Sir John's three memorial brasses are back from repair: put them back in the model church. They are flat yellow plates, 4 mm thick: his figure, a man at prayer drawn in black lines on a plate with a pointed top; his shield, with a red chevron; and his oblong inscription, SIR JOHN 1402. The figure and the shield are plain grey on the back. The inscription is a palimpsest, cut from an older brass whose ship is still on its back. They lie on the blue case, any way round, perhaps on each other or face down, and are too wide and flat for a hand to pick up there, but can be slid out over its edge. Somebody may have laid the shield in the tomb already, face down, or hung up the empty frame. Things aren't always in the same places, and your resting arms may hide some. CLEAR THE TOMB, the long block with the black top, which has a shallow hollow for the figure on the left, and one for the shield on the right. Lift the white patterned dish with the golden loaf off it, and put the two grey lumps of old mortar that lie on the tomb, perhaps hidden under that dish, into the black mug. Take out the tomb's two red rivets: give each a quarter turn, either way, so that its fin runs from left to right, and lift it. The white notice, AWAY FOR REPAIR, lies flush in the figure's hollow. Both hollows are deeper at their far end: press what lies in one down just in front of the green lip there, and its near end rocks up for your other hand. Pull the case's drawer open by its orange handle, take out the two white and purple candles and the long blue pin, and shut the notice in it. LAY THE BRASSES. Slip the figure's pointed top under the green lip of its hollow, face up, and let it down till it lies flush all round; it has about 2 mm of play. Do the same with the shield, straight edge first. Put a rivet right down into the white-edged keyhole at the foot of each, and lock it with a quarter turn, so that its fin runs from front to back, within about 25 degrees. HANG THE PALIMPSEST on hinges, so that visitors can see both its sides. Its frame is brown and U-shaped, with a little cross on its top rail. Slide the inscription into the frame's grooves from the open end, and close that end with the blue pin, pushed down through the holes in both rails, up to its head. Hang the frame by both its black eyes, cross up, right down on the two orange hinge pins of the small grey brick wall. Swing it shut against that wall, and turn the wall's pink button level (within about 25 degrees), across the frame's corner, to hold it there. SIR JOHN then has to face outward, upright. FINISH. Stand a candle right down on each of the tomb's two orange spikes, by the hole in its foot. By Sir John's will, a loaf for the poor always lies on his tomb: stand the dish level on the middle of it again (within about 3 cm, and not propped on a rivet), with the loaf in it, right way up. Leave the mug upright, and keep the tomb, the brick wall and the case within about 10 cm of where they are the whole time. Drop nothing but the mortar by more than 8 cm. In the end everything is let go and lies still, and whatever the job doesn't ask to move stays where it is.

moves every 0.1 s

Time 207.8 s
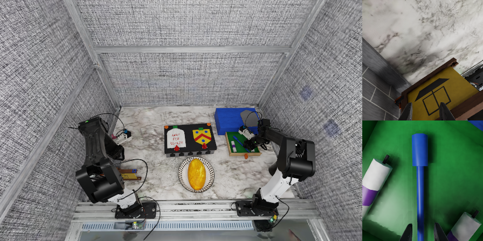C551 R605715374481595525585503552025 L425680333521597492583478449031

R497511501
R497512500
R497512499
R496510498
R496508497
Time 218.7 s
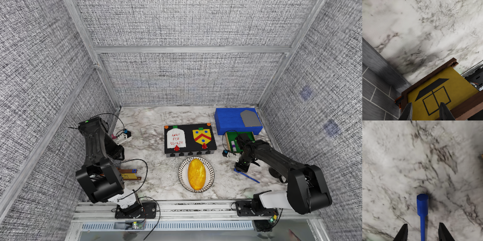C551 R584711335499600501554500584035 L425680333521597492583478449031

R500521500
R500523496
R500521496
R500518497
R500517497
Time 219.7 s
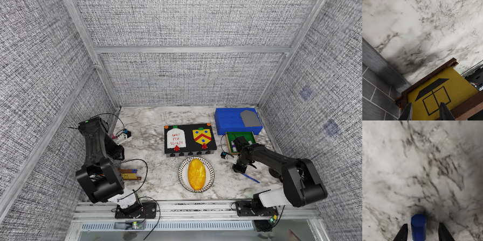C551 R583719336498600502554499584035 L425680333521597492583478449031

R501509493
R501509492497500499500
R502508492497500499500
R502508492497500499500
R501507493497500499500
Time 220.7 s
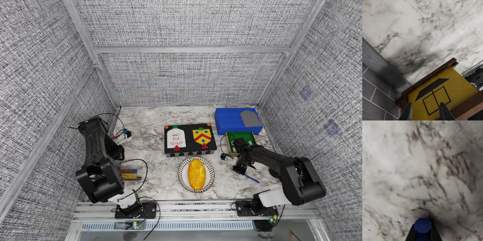C551 R583721335499600500553501585015 L425680333521597492583478449031

R501500499500500500485
R501500499500500500486
R501500500500500500486
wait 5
R500483499
R500466499
R497451499
R494443501503500501490
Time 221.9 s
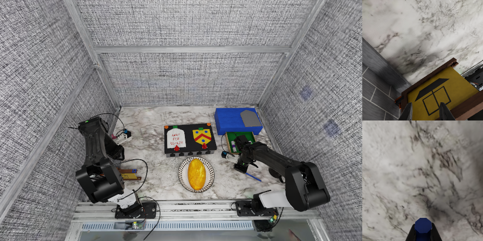C551 R583713336498600502553499585015 L425680333521597492583478449031

R485449496505500503490
R476456489507500504490
R463461488511501507490
R454461492516502510490
R445458496520504514490
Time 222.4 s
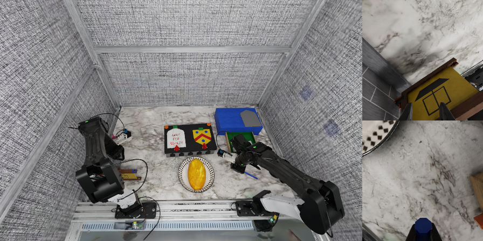C551 R570698331491598515548492587015 L425680333521597492583478449031

R439454500523505518490
R435451504524506521490
R432448508525506524490
R430446510524506527490
R428444512523506530490
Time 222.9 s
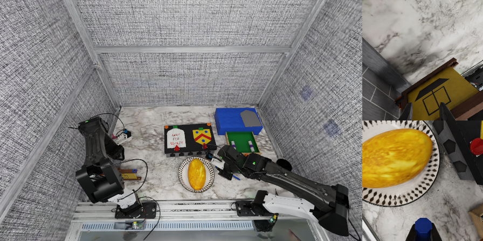C551 R546686326469589534545482587015 L425680333521597492583478449031

R426440512522504533490
R423437512521502535490
R420435511519500537490
R418433510517499538490
R418430508515497539490
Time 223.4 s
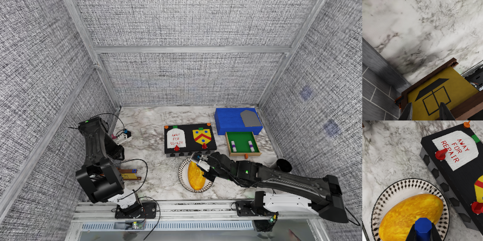C551 R519674324442568544546482587015 L425680333521597492583478449031

R417426506513495540490
R416423504511492541490
R416421501510490541490
R416420497507488541490
R417419493506486541490
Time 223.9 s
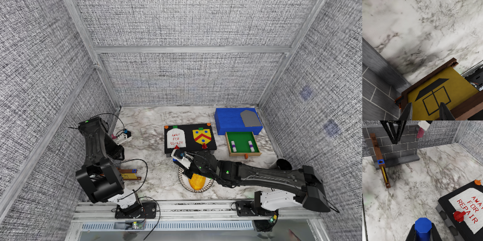C551 R490662324418542540540491591015 L425680333521597492583478449031

R418418491504484540490
R421419490503483539490
R422420488502482536490
R424422486501481534490
R438435486501483528490
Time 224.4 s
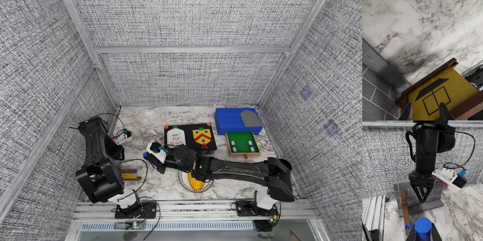C551 R459646322403514522522502597015 L425680333521597492583478449031

R452449487500486523490
R470468489500491517490
R478478492501495514490
R483485494501497512490
R484486496502499511490
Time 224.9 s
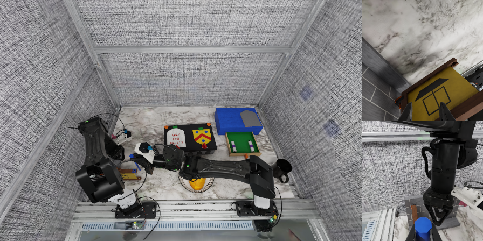C551 R448646319401506512513506599015 L425680333521597492583478449031

R488481498502500511490
R492474498502500511490
R495469499502500511490
R496467500502500512490
R497469500502500511490
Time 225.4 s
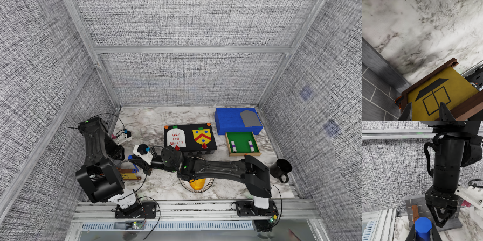C551 R446647318401505512512505599015 L425680333521597492583478449031

R497471500501500510490
R497475500501500509490
R498484500501501506490
R499494500500501503490
hold
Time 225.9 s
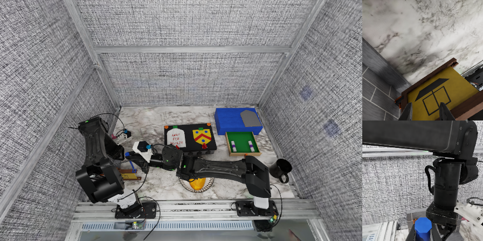C551 R445640318401496511511505599015 L425680333521597492583478449031

R499504500
R500503501
R501502501
hold
hold
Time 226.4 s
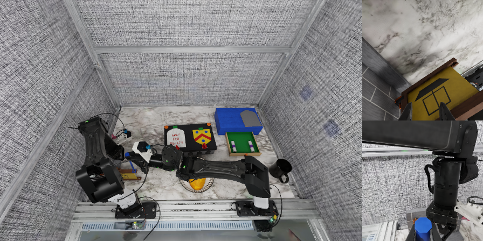C551 R445640318401496512512506599015 L425680333521597492583478449031

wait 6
R499505500
R498508501500500498490
R497511501
R496514502500500497490
R495517502499500496490
R495518502499500496490
R495517502499500497490
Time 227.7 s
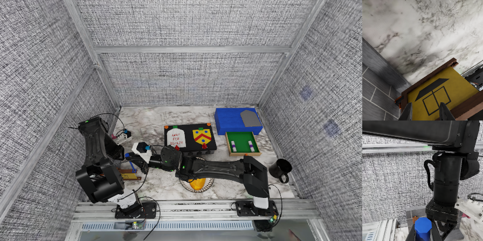C551 R444643318401498512512506599015 L425680333521597492583478449030

R496515502
R496513501500500497490
R497513501
R497513501
R496514501
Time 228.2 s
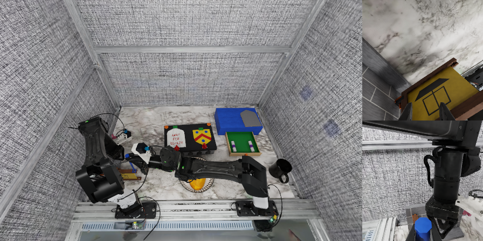C551 R443645319401499512512506599015 L425680333521597492583478449030

R496515501500500497490
R496515501
R497512501
R498510501
R498509501
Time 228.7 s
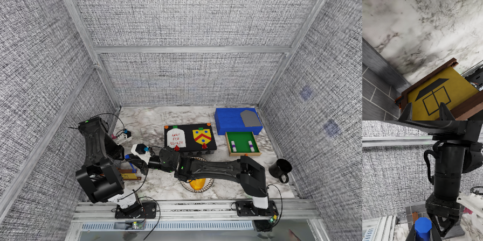C551 R443647319401500512512506599015 L425680333521597492583478449030

R498509501
R498509501
R498509501
R499508501
R499505501
R500503501
R500503500
R500502500
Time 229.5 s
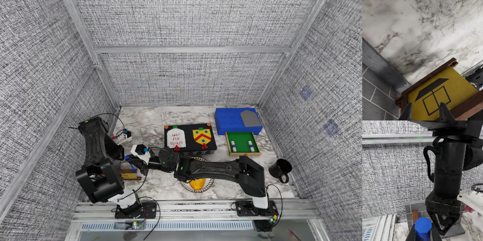C551 R443648319401501512512506599015 L425680333521597492583478449030

R500502500
R500502500
hold
R500502501
R500502500
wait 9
R500503500500500500490
R499504500501500502490
R499507500
R498509500
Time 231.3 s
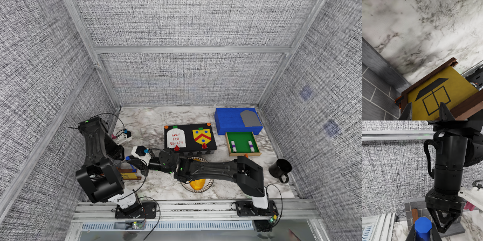C551 R442652319401501512512506599015 L425680333521597492583478449030

R499505499
R499500499502500503490
R500500499502500504490
R499502499502500504490
R499504499502500504490
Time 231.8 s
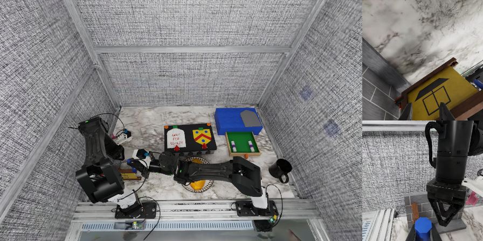C551 R442657318401502512512505599015 L425680333521597492583478449030

R499506500502500504490
R500505500501500505490
R500504500501501505490
R500504500501501505490
R499504500501501505490
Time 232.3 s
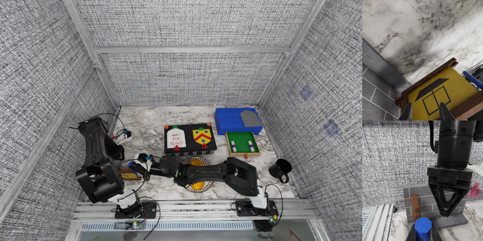C551 R442665318401503512512505599015 L425680333521597492583478449030

R499505500501500505490
R499504501501500505490
R500497500501500505490
R500493500501500505490
R500492500501500505490
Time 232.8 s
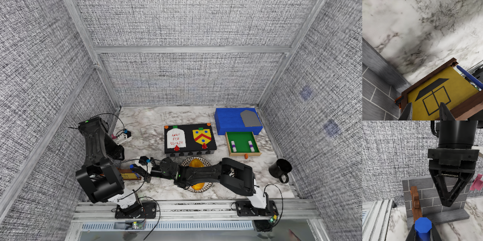C551 R442671318401503512512505599015 L425680333521597492583478449030

R500494500501500504490
R500497500501500503490
R499498500
R499500500500500502490
hold
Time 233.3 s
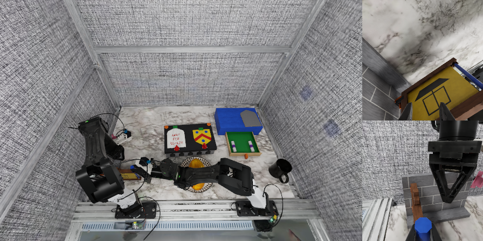C551 R442674318401504512512505599015 L425680333521597492583478449030

R500495501
R500492501500500503490
R500491500501500503490
R500491499501500503490
R500491499500500503490
R500491500500500503490
R500491501500500503490
R500491500500500503490
R500491500
R500493500
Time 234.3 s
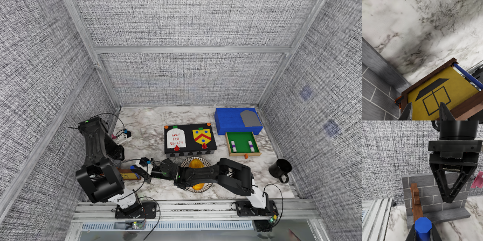C551 R442673318401503512512504599015 L425680333521597492583478449030

R500494500
R500495500
R500496499
R500496500
R500496500
R500496500
R500496500
R500496500
R500496500
R500496499
R500496499
R500496500
R500496500
R500497500
R500497499
R500499500
R499501500
R499503500
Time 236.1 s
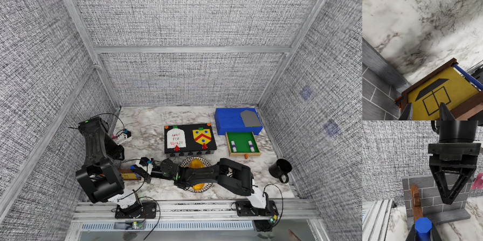C551 R442673318401502512512505599015 L425680333521597492583478449030

R499506500
R499509501
R499512501
R499514501500500499509
R499517500
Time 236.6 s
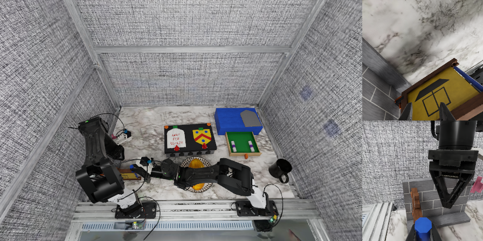C551 R442671318401499512512504599015 L425680333521597492583478449030

R499519500500500497514
R499521501500500497511
R499522501500500497506
R498525501499500495500
R498527501499500494500
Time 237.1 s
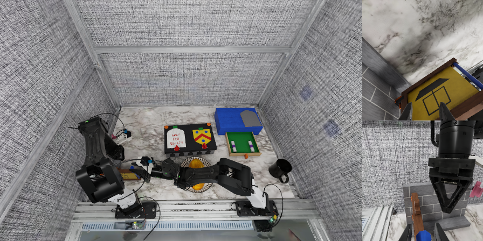C551 R442669318401496512511504599027 L425680333521597492583478449030

R498529501499500494500
R498529501499500494500
R498529501499500494500
R499527501499500494500
R500518500499500495500
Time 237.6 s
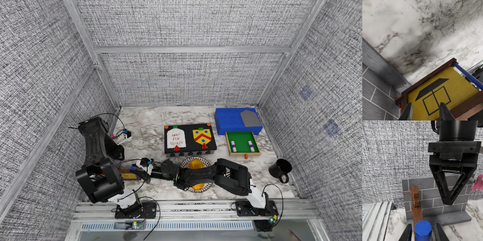C551 R441674318401499512512504599027 L425680333521597492583478449030

R501509500500500497500
R500504500
R500504500
R500503500
R500502500
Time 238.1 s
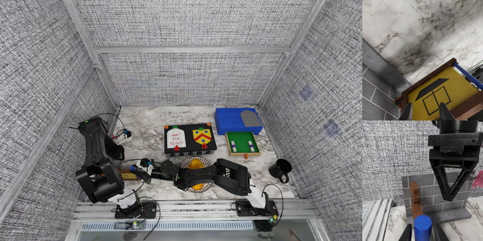C551 R441676318401501512512505599027 L425680333521597492583478449030

hold
hold
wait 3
R501498500
R501496500
R500495500
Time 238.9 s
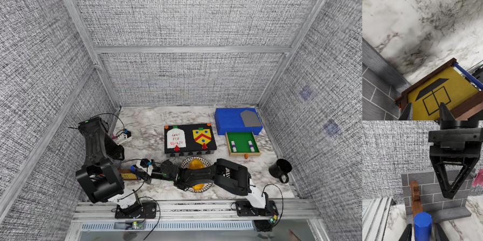C551 R441677318401502512512504599027 L425680333521597492583478449030

R500494500
R500494500
R500493500
R500493499
R500492499
R500493500
R500493500
R500493500
R500493500
R500493500
R500493500
R500493499
R500493500
R500494500
R500494500
R500494499
R500494500
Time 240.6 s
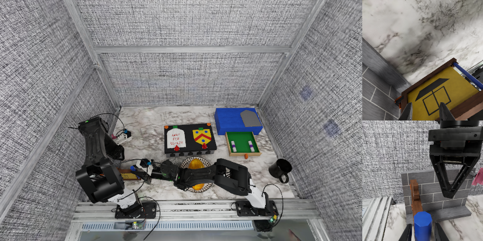C551 R441676318401502512512504599027 L425680333521597492583478449030

R500495500
R500497500
hold
R499499500500500500474
R500500500500500500474
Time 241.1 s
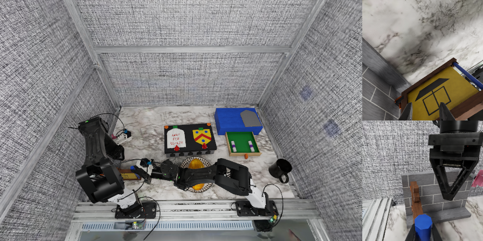C551 R442675318401502512512504599016 L425680333521597492583478449030

R500500500500500500485
R500500500500500500485
R500499500500500500485
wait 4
R500498500500500501490
R500497500500500503490
R501496500501500504490
R501495500501500505490
R501495500501500505490
R501497499501500505490
R501499499500500504490
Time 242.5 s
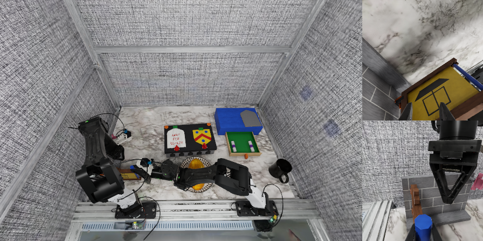C551 R441674318401499512512504599016 L425680333521597492583478449030

hold
R501504501
R501507501
R501508500
R500509500
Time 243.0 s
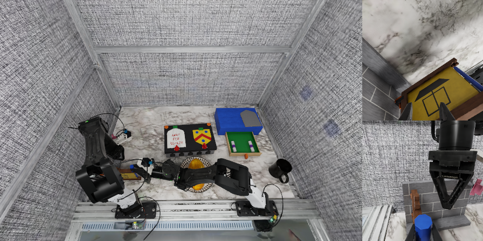C551 R442671318401495512511503599016 L425680333521597492583478449030

R500510500
R499510501
R499510501
R499509501
R499509500
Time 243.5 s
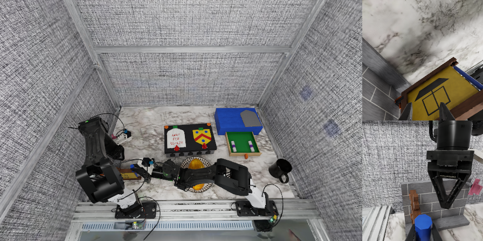C551 R442672318401494513513504599016 L425680333521597492583478449030

R499508499
R499508499
R500504499
R500502499
hold
hold
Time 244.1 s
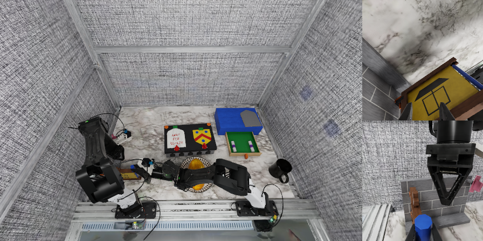C551 R442673318401495513513504599016 L425680333521597492583478449030

R500503499
R500504500500500498490
R499505500
R499507500
R499507500
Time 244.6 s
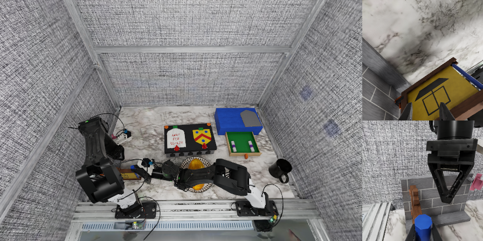C551 R442675318401497513512505599016 L425680333521597492583478449030

R499508500
R499508500
R500507500
R500506500
R500506500
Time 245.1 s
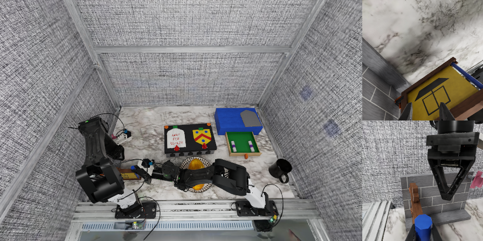C551 R442676318401497513512505599016 L425680333521597492583478449030

R499506500
R499506500
R499506500
R499506500
R500506500
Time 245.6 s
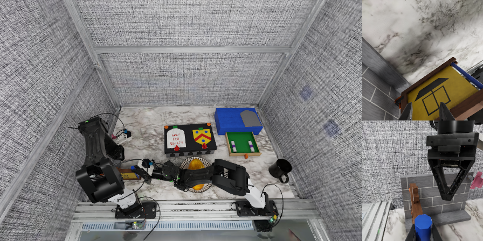C551 R442676318401496513512504599016 L425680333521597492583478449030

R500506500
R500506500501500498490
R500506500
R500505500502500498490
R501505500503500498490
R501505500503500498490
R501505500
R500504500
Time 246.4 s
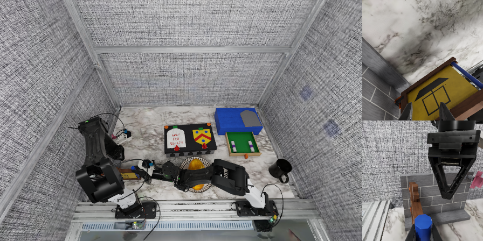C551 R442677318401497512512503599016 L425680333521597492583478449030

R500502500
R501498501501501500514
R501499501501501500511
R501499501500501500509
R500498501
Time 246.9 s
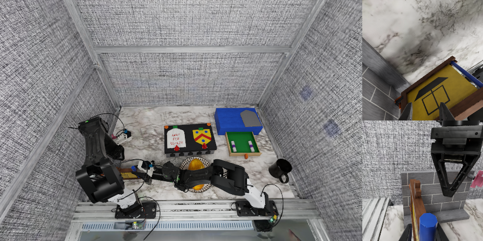C551 R442678318401498512512500599026 L425680333521597492583478449030

R500497501
R500497501
R500498500
R500498500
R500498500
R500498500
R500498500
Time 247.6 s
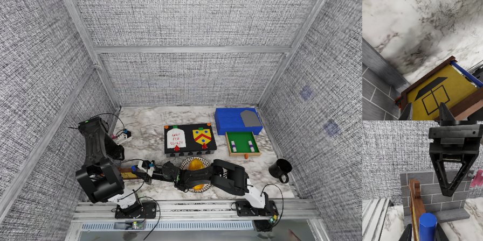C551 R442678318401498513513502599026 L425680333521597492583478449030

R500498500
R500498499
R500498499
R500498499
R500498499
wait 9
R503495499501499500508
R506492499501499500508
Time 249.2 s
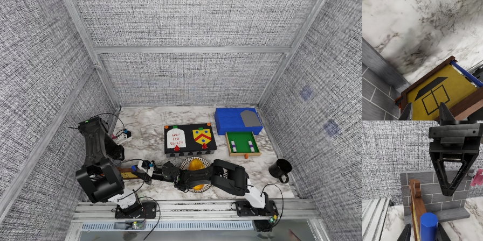C551 R442678318401499513513502599031 L425680333521597492583478449030

R518491498501500500505
R528488497
R536484495502500503500
R539474495503499507500
R546465493503499510500 L500492497504509504500
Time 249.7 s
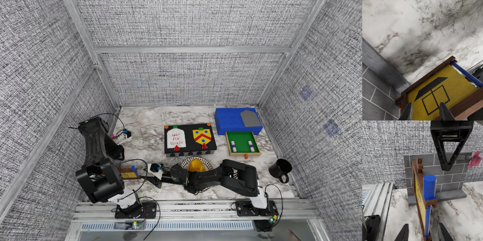C551 R455683315401509513513503599033 L425680333521598492583478449030

R553459493504499511500 L500484494507518508500
R555458500502502509500 L499476491510526512500
R554459507501506506500 L499470490512531514500
R550468517498511499500 L498470487512532515500
R549483523495515491500 L497473485512533515500
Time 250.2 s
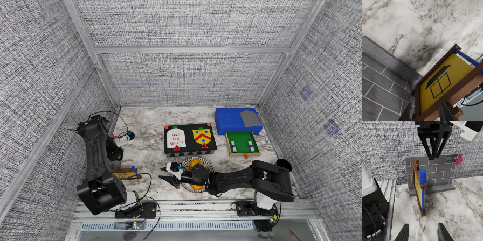C551 R477674314402510517517504598033 L426672330506600501566497425030

R554498532491520483500 L498480477511533515500
R560511537487524477500 L499486472510534516500
R566520540484526473500 L501493465509534516500
R570526540482527471500 L500496464510534516500
R571528539480528472500 L497498478507525512500
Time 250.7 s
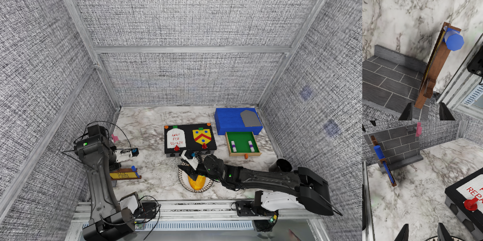C551 R502675327417540539546510588033 L429667316492598516532518407030

R571523538480528474500 L495499491504516508500
R571519536480527477500 L495501502500509505500
R571516534480526479500 L495503504499505503500
R571515532480526481500 L495502504500503502500
R570513530480525483500 L496501503501502502500
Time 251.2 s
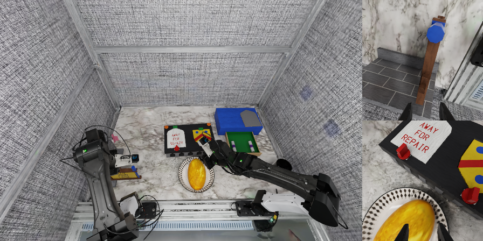C551 R531683341451573548577510563033 L428667314490598517522519404030

R568512529480524486500 L497500502
R566514528480523487500 L497500501
R563516527480521489500
R562515527482520491500
R561513529484519494500
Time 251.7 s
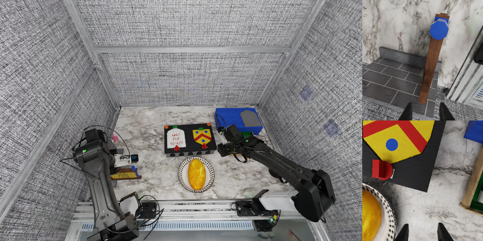C551 R560690353482591538595506529033 L427667315489598518520520404030

R560512530486519495500
R559512532488518497500
R558513533491517498500
R547519529495513499500
R536524526498509500500
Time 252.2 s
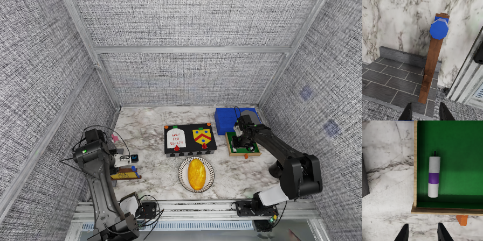C551 R584698362497597524600503500033 L427667315489598519521521404030

R518531520501503500500
R507538518503500501500
R501529514503498501500
R500515516505499501500
R500501519507499501500
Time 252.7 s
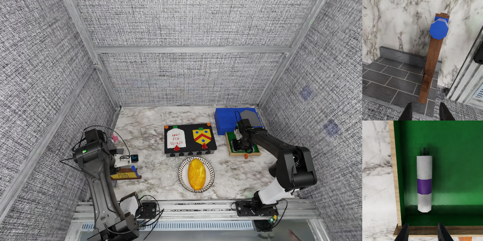C551 R587708363498598521600502498033 L427667315489598519521521404030

R500499516506499501500
R500500513504499501500
R501500511504499501500
R501501509503499501500
R501501507
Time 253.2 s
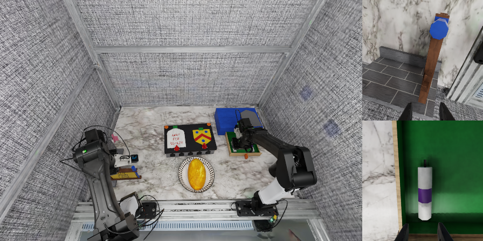C551 R587708366497597525600503499033 L427667315489598519521521404030

R500501504
hold
hold
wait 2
R501510503 L500507502
R503522506500501499500 L498513503
